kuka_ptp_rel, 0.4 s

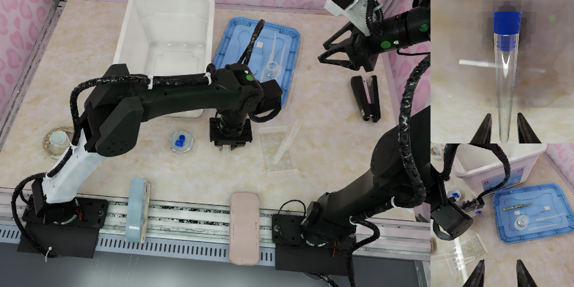R joints -15 94 100 -90 -45 -82, 319 -268 271, 25 66 -71, 93 -37 -1, 36. L joints -61 137 116 -76 3 -67, 201 -79 23, -11 8 -99, 11 -99 -9, 29. Camera -99 -71 704, 41 3 -91, 8 -100 0

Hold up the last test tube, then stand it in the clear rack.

L: PTP_REL {A1 -0.07, A2 0.08, A3 -1.65, A4 1.71, A5 0.01, A6 -0.06}
L: GRIP(29.6)
